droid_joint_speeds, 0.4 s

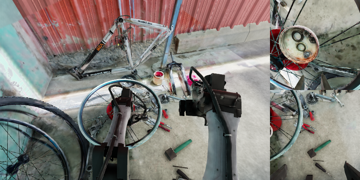R joints -14 78 100 -84 -6 -10, 279 -180 423, 49 0 -87, -3 -100 -1, 92. L joints -2 87 72 -60 -3 90, 322 131 256, 26 6 -96, -97 3 -26, 24. Camera -64 49 924, 68 4 -73, 3 -100 -3

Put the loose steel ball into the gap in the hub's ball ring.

[0.00, 0.00, 0.00, 0.00, 0.00, 0.00, 0.00, -0.03, 0.12, -0.04, 0.09, -0.03, 0.17, 0.74]
